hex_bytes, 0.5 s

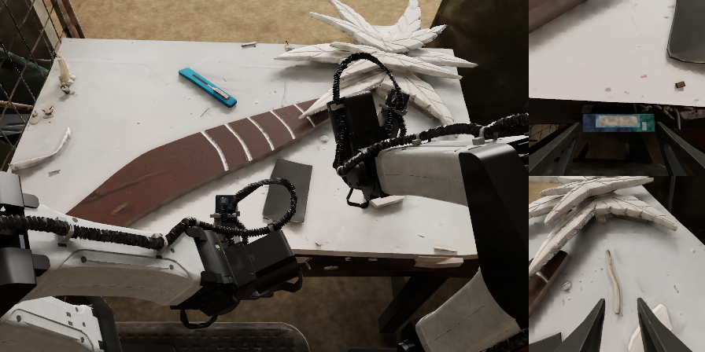R 203 645 461, 34 71 62, 88 -1 -47, 41. L -45 695 276, -1 87 50, 100 0 1, 94. Camera 692, 2 84 54, 100 -2 0

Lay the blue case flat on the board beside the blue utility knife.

76079F8E47FA81181CA2F800800800800800800877
